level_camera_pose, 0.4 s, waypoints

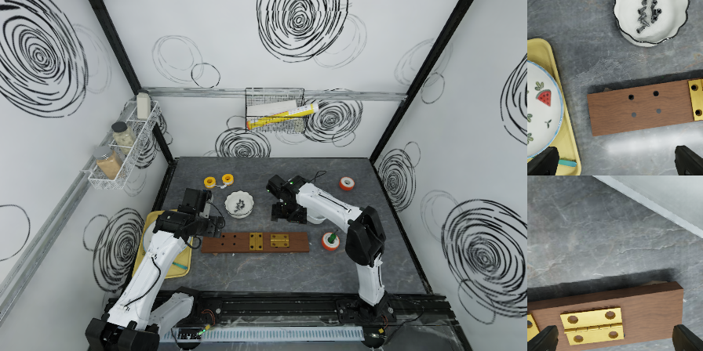R 117 795 428, 4 100 8, 99 -3 -13, 88. L -186 706 359, 5 89 45, 99 1 -12, 89. Camera 900, 2 77 64, 100 -2 0
R529699357504600508599497487088 L454677340505589545599501488089

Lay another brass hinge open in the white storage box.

R523701347498600507600502497089 L453675343512587549598499478090
